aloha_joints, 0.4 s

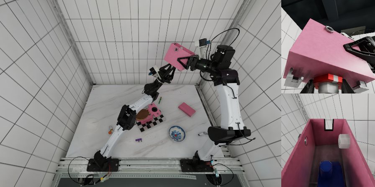R joints 2 101 133 -43 -46 10, 431 -169 526, 66 74 -13, 69 -66 -31, 63. L joints -40 149 138 72 17 -29, 442 -129 468, 18 -53 83, -96 -28 3, 40. Camera -119 57 882, 64 1 -76, 0 -100 0
[-0.696, 2.603, 2.407, 1.250, 0.300, -0.515, 0.43, 0.033, 1.762, 2.329, -0.746, -0.800, 0.183, 0.67]

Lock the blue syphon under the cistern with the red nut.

[-0.699, 2.614, 2.445, 1.223, 0.300, -0.519, 0.00, 0.034, 1.762, 2.324, -0.744, -0.797, 0.181, 0.23]
